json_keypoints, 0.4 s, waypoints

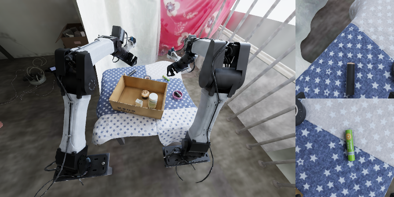R 470 -270 124, 37 19 -91, 48 -88 1, 95. L 583 14 151, 58 -34 -74, -64 -76 -15, 95. Camera -65 -17 580, 59 -10 -80, -11 -99 4
{"right": {"points": [425.7, -292.9, 233.2, 442.7, -219.3, 123.8, 497.3, -320.0, 124.5]}, "left": {"points": [514.3, 54.9, 240.1, 546.9, -28.9, 142.1, 619.9, 57.7, 159.4]}}

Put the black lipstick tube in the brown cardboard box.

{"right": {"points": [455.9, -288.3, 203.8, 467.4, -212.6, 95.0, 529.4, -309.0, 95.0]}, "left": {"points": [525.9, 49.8, 227.5, 552.6, -34.4, 128.2, 629.3, 49.2, 143.9]}}
